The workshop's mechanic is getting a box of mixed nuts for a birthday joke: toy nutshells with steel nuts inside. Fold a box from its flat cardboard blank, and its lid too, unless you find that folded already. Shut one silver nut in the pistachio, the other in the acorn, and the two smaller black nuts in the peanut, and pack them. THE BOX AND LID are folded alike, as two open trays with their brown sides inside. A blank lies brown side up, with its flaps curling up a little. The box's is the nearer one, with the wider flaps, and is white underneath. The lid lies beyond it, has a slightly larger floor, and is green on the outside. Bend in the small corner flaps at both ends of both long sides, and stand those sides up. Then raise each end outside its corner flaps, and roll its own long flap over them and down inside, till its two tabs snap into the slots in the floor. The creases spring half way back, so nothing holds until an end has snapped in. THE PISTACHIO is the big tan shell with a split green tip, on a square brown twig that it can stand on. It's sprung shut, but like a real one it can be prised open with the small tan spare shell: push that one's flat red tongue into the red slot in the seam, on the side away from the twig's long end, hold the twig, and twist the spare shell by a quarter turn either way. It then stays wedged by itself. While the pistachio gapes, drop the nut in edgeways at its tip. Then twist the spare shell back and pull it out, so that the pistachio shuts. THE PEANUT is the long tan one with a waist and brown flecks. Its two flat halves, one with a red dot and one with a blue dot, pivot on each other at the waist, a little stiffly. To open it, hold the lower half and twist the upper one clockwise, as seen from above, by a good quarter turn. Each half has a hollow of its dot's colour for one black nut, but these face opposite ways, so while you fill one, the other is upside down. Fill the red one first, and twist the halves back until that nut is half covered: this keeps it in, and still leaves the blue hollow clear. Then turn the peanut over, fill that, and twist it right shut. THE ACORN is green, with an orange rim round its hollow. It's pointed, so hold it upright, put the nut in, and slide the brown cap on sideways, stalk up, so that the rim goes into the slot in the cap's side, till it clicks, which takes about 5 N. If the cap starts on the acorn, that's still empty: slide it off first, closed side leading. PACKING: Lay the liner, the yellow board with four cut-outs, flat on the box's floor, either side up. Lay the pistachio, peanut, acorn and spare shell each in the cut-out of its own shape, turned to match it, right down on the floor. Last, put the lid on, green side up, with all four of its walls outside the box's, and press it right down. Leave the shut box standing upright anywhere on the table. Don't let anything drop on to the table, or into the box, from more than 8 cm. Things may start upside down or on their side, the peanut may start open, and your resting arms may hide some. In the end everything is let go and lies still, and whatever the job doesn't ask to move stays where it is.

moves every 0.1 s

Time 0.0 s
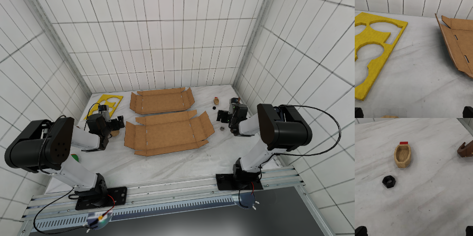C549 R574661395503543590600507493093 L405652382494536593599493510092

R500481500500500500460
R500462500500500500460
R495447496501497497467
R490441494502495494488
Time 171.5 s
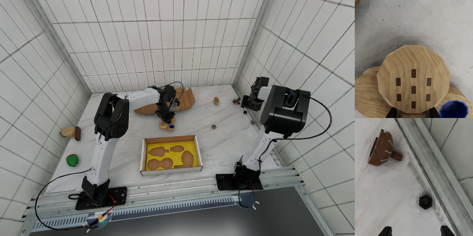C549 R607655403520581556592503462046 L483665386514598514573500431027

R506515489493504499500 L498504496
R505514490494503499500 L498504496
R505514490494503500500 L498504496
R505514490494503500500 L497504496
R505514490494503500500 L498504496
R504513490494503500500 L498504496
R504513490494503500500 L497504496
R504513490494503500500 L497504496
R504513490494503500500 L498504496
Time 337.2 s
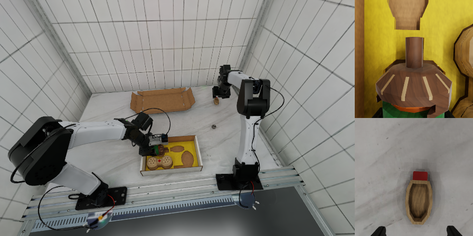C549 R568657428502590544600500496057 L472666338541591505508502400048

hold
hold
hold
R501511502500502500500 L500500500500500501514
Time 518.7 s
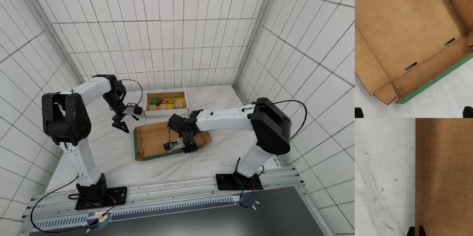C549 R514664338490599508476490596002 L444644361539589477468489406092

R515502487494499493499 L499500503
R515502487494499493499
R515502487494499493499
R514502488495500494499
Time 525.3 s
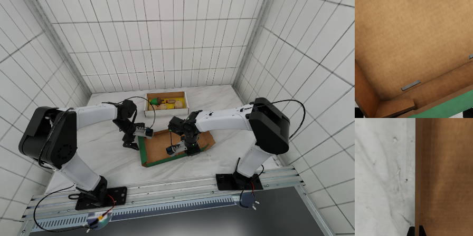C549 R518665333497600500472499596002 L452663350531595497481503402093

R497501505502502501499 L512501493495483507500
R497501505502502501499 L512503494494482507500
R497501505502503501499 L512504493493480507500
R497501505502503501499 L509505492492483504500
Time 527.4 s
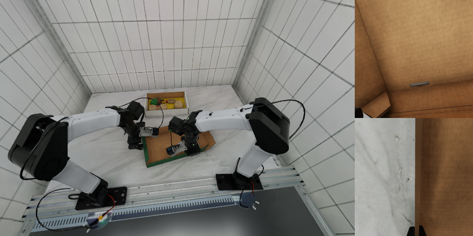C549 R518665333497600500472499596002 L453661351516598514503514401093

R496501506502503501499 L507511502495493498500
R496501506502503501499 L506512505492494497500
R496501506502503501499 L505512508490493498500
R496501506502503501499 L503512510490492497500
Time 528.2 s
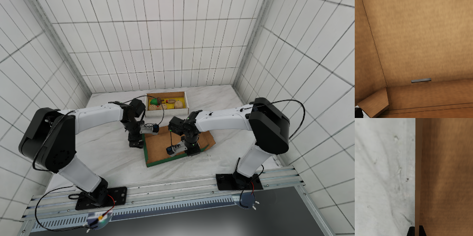C549 R518665333497600500472499596002 L452661352513599507511505401093

R496501506502502501499 L495514505495474498500
R496501506502502501499 L494514504496472499500
R496501505502502501499 L494514504496471500500
R496501505 L496509508499479500500
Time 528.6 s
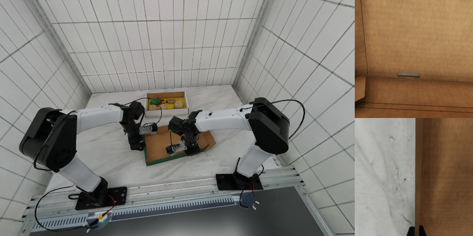C549 R518665334497600500474499597002 L449664349511599502532499405093

R497501504 L498504514502486500500
R497501504 L500504516504491499500
R497501504 L501504517504494499500
R497501504 L502503517505495499500
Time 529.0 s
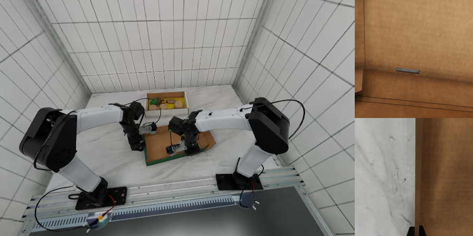C549 R518665334497600500474499597002 L448664348510599501538497408093

R497501504 L502503518505496499500
R497501504 L502503518505496499500
R497501504 L502503518505496499500
R497501504 L502503518505496499500
R497501504 L502503518505496498500
R497501504 L502503518505497498500
R497501504 L502503518505497499500
R497501504 L502503518505497499500
R497501504 L496502516506499497500
R497501504 L489501515506501496500
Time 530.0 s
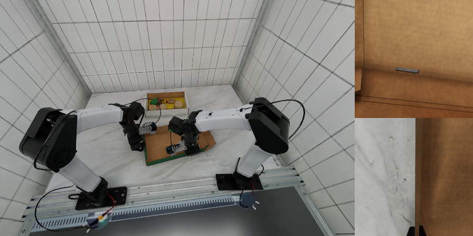C549 R518665334497600501475499597002 L448665348511599501539496408093

R497501504 L484499513507504494500
R497501504 L481495514509506494500
R497501504 L482493519510510493500
R497501503501497501499 L482495523510513492500
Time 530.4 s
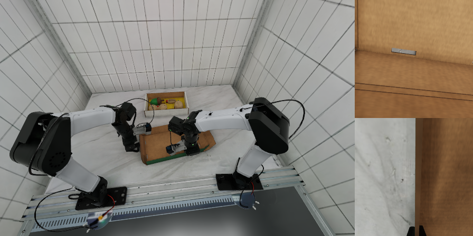C549 R518665334497600501476498597002 L443664347518598501535495406093

R497501503501497501499 L484499532508517489500
R497501503501497501499 L485501538508520487500
R497501503501497501499 L490503542507523486500
R497501503501497501499 L493503541506525486500
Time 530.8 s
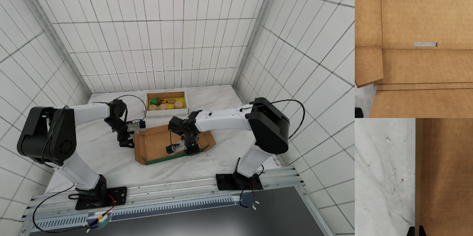C549 R518665334497600501476498597002 L439665355531595499520493402093

R497501503501497501499 L498503533504527488500
R497501503501497501499 L501504525503528491500
R497501503501497501499 L503506519501529493500
R497501503501496501499 L503507516500528494500
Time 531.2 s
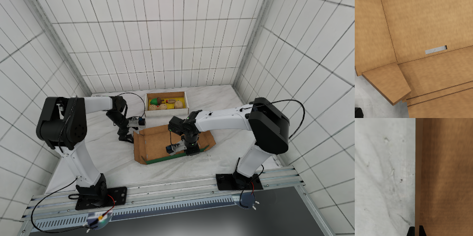C549 R518665334497600501477498597002 L442666362540591490494491401093

R497501503501496501499 L503508514499527495500
R497501503501496501499 L502508511498526495500
R497501503501496501499 L505506505499520497500
R497501503501496501499 L507505499499514498500
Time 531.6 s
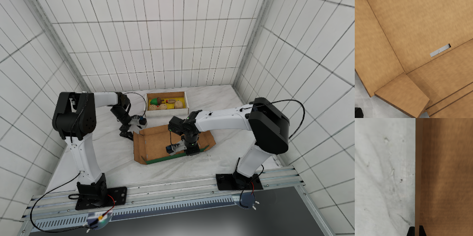C549 R518665334497600501477498597002 L445667364541589479472491405093

R497501503501496501499 L509504494500509499500
R497501503501496501499 L509504495501505499500
R497501503501496501499 L506503493502503499500
R497501503501496501499 L504501493504501499500
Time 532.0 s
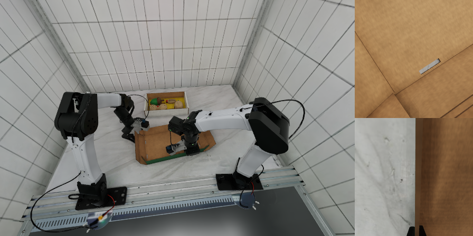C549 R518665334497600501477498597002 L448668361540588477466491406093

R497501503501496501499 L502496493505500499500
R497501503501497501499 L504495489504500499500
R497501503501497501499 L504495488503500500500
R497501503501497501499 L504496487
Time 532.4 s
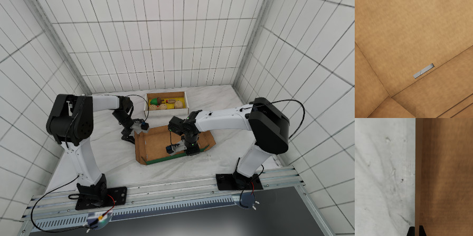C549 R518665334497600501476498597002 L449667358541589482466496406093

R497501503501497501499 L504497487502499500500
R497501503501497501499 L503498487
R497501503501497501499 L503498487502499501500
R497501503501497501499 L503498488502498501500
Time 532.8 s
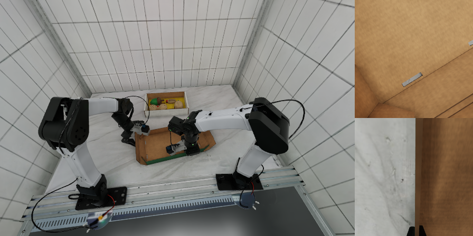C549 R518665334497600501476498597002 L450666355541590485468499405093

R497501503501497501499 L504499488502498502500
R497501503 L506499487501498503500
R497501504 L508500486499496504500
R497501504 L509501485498494505500
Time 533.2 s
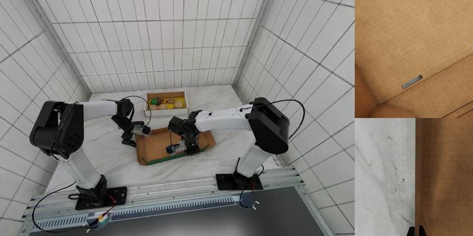C549 R518665334497600501475499597002 L451665353537592492472503404093

R497501504 L508501486496495503500
R496501504 L510501487496492504500
R496501505 L512502488495488504500
R496501505 L512502489496488505500
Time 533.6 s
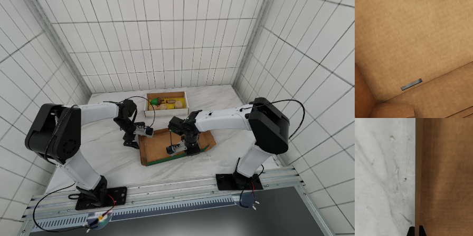C549 R519665333498600500475499597002 L452665352531595496481502402093

R496501505 L513501490496486506500
R496501505 L513501491495484508500
R496501505 L511501493496486506500
R496501505 L508501494496491503500
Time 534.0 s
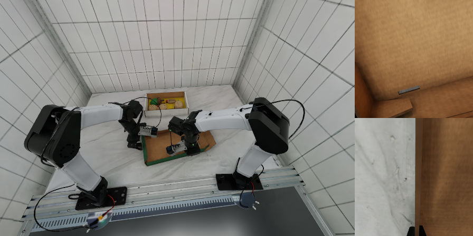C549 R519665333498600500474499597002 L454665351523597498493500400093

R496501505502499502499 L506500495497495500500
R496501505502499502499 L505500496497496499500
R495501505503500502499 L505500496497497499500
R495501505503500502499 L505500496497497498500
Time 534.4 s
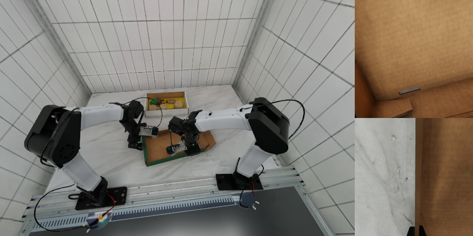C549 R519665333498600500474500597002 L454665351522598499495500400093

R496501505502500502499 L505500496497497498500
R496501505502500502499 L505500496497497498500
R496501505503500502499 L505500496497497498500
R496501505503500502499 L505500496497497498500
R496501505502500502499 L505500496497497498500
R495501505503500502499 L505500497497497498500
R495501505503500502499 L505500497497497498500
R495501505503500502499 L504500497497497498500
R496501505503500502499 L504500497497498498500
R495501505503500502499 L504498498493499499500
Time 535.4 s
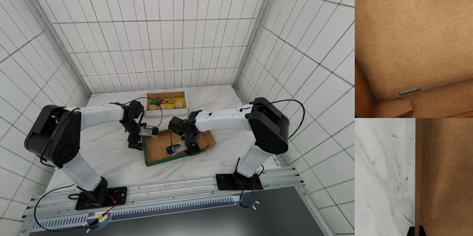C549 R519665333498600500474500597002 L454665351522598499495500400093

R495501505503500502499 L503496500488501499500
R495501506503500502499 L502495502484502500500
R495501506502500502499 L501495503483505500500
R495501505502500502499 L499495503484505499500
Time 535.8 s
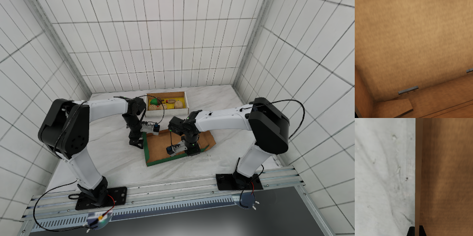C549 R519665333498600500474500597002 L455663351520597485497485401093

R495501505503500502499 L499495503485504499500
R495501505503500502499 L498495503485503499500
R495501506503500502499 L498495503485503499500
R495501506503500502499 L499497503488500499500
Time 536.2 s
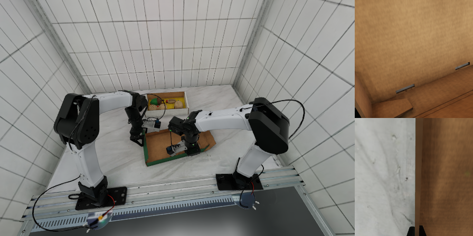C549 R519665333498600500474500597002 L456662352519594470499470405093

R495501505503500502499 L499498502491498500500
R495501505503500502499 L500500502495494501500
R495501505502500502499 L501501502497491502500
R495501505502500502499 L502502502499489503500
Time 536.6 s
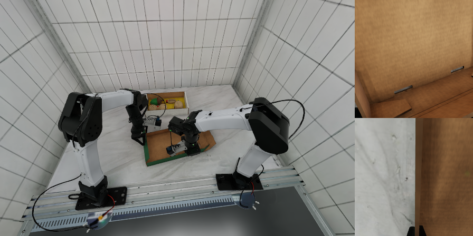C549 R519665333498600500474500597002 L456661352521592468507466406093

R495501505503500502499 L502503502501488505500
R495501505503500502499 L502504502503489506500
R495501506503500502499 L502505502506490507500
R495501505502500502499 L501506502507491509500
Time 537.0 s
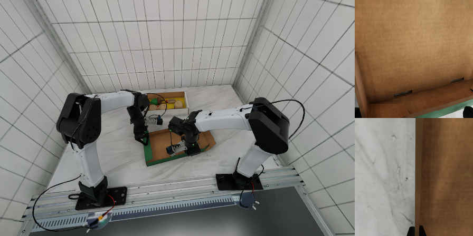C549 R519665333498600500474500597002 L458662352520594473521469407093

R495501505502500502499 L501506502509492510500
R495501505503500502499 L500507502510494511500
R495501505503500502499 L499507503511495511500
R495501505502500502499 L497507503512497511500
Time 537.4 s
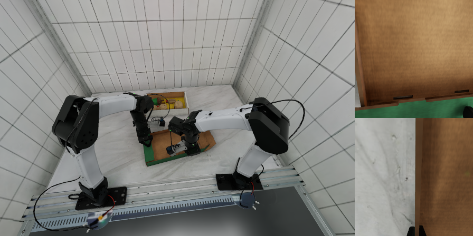C549 R519665333498600500474500597002 L459663352513598483531479407093

R495501506502500502499 L496507504512498510500
R495501506503500502499 L496509504513499511500
R495501506503500502499 L496513506515500512500
R495501506503501502499 L496514509513501511500
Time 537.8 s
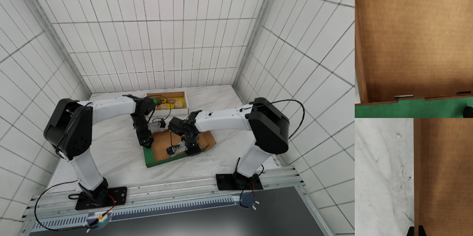C549 R519665333499600500472500596003 L459661349508599490535488407093

R494501507503502503498 L496516512511502510500
R494501507503503503498 L496518514508503509500
R494501507503503503498 L496518514508503508500
R494501508503503503498 L497518513507503508500
R494501508503503503498 L497518513507503508500
R494501508503503503498 L497518513507503508500
R494501508503503503498 L497518513507503508500
R494501508503503503498 L497518513507503508500
R494501508503503503498 L497518513507503508500
R494501508503503503498 L497518513507503508500
R494501508503503503498 L497518513507503508500
R494501508503503503498 L497518513507503508500
R494501508503503503498 L500500500500500500500
R494501508503503503498
R494501508503503503498 L500501502
R494501508503503503498 L500501502
R493501508503503503498 L499506506503501503500
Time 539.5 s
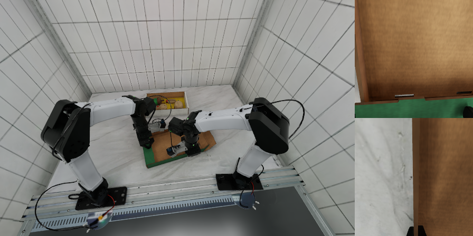C549 R519665333499600500471500596003 L459660349507599492536489407093

R493501508503503503498 L497515513507503506500
R494501508503503503498 L495519517509504508500
R493501508503503503498 L495519517508504508500
R493501508503503503498 L495519515508504508500
R494501508503503503498 L495518515507504508500
R494501508503503503498 L495518515507504507500
R494501508503503503498 L496518515507504507500
R494501508503503503498 L496518515507504507500
R494501508503503503498 L495518515507504507500
R494501508503503503498 L495518515507504507500
R494501508503503503498 L495518515507504507500
R494501508503503503498 L495518515507504508500
R494501508503503503498 L495518515507504508500
R494501508503503503498 L495518515507504507500
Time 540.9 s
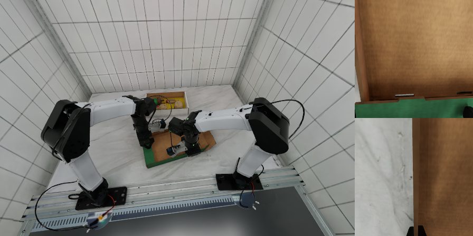C549 R519665333499600500471500596003 L459660349506599492537490407093

R494501508503503503498 L495518515507504507500
R494501508503503503498 L495518515507504507500
R494501508503503503498 L500500500500500500500
R494501508503503503498
R494501508503503503498 L501501502
R494501508503503503498 L501501502
R494501508503503503498 L500500504502501501500
R494501508503503503498 L500498507503502501500
R494501508503503503498 L499497507505502503500
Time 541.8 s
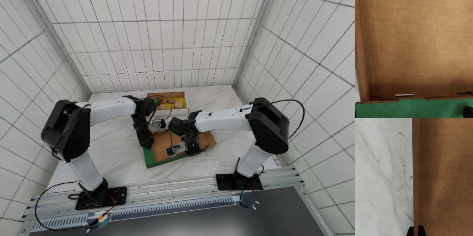C549 R519665333499600500471500596003 L459660349506599492537490408093

R493501508503503503498 L499496508508502504500
R493501508503503503498 L499494508510502506500
R494501508503503503498 L499494508513502507500
R494501507503503503498 L498495509514503508500
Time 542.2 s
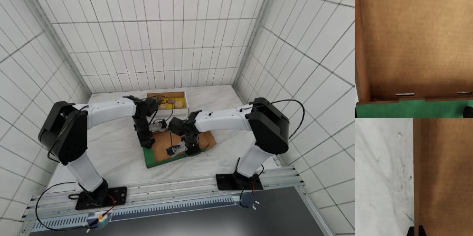C549 R519665333499600500471500596002 L459658348502600498538497407093

R494501507503503503498 L498496510514503508500
R494501507502503503498 L497499511511503506500
R494501507502503503498 L497502513508503505500
R494501507503503503498 L497504514507503504500
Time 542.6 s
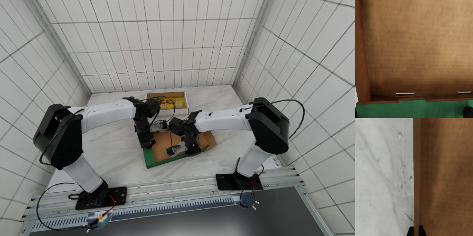C549 R519665333499600500471500596002 L459656348499600503538504407093

R494501507503503503498 L497504514506503504500
R494501507503503503498 L497504514506503503500
R494501507503503503498 L497504514506503503500
R494501508503503503498 L497504514506503503500
R494501507503503503498 L497504514506503503500
R494501507503503503498 L497504514506503503500
R494501507502503503498 L497504514506503503500
R494501507502503503498 L497504514506503503500
R494501507503503503498 L497504514506503503500
R494501507503503503498 L497504514506503503500
R494501507503503503498 L497504513506503504500
R494501507502503503498 L497504512505503503500
R494501507502503503498 L497504511505502503500
R494501507503503503498 L497504511505502503500
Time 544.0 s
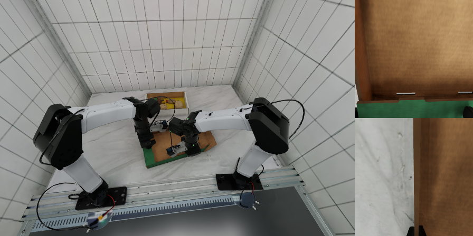C549 R519665333499600500471500596002 L459656348499600504537504407093

R494501507503503503498 L497504510504502503500
R494501507503503503498 L497504510504502503500
R494501507502503503498 L497503510504502503500
R494501507502503503498 L497503510504502503500
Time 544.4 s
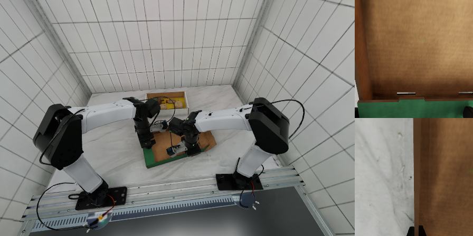C549 R519665333499600500471500596002 L459656348498600504537505407093

R494501507503503503498 L497503510504502503500
R494501507502503503498 L497503510504501502500
R494501507502502503499 L497502507502501502500
R494501506502501503499 L497500505
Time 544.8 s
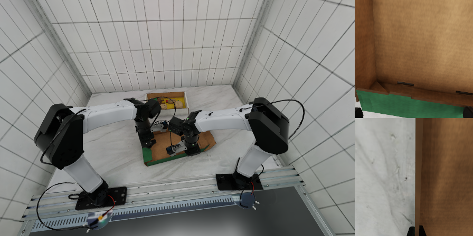C549 R519665333498600501474499597002 L460657350497600508536508407093

R495501505502500502499 L497500504
R495501505 L497500504
R495501505 L497500504
R495501505502500502499 L497499504
R495501505502500503499 L497499504
R495501505502499502499 L497499504
R495501505 L497499504
R495501505 L497499503
R495501505 L497498503
R495501505 L497498503
R495501505 L497498503
R495501505502499502499 L497501503504499502500
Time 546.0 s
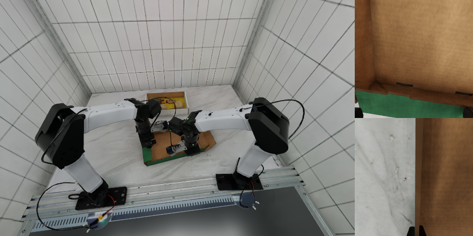C549 R519665333498600501475499597002 L460658350497600508535508407093

R495501505 L497504503507499503500
R495501505502499502499 L497507503510498504500
R495501505 L496505504511496505500
R495501505 L495503503512494504500
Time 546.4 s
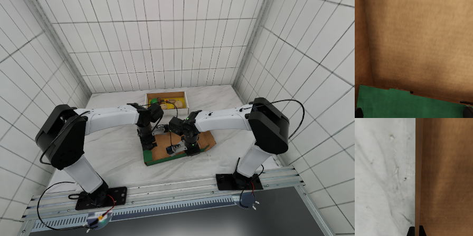C549 R519665333498600501475499597002 L460661350493599514533515407093

R495501505502499502499 L495501503512492504500
R495501505502499502499 L494501503512491504500
R495501505502499502499 L494501504512490504500
R495501505 L493499504509491503500
